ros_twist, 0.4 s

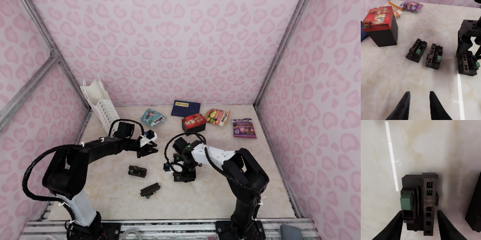R 235 -83 27, -4 15 -99, 100 -2 -4, 52. L 358 72 90, 17 -82 -55, -98 -21 2, 31. Camera -121 -61 880, 65 0 -76, -1 -100 -1

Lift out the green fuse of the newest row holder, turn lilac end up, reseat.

right_twist: {linear: {x: 0.010, y: -0.024, z: 0.022}, angular: {x: 0.95, y: -0.04, z: -0.03}}
right_gripper: {position: 0.052}
left_twist: {linear: {x: 0.000, y: 0.000, z: 0.000}, angular: {x: 0.00, y: 0.00, z: 0.00}}
left_gripper: {position: 0.032}
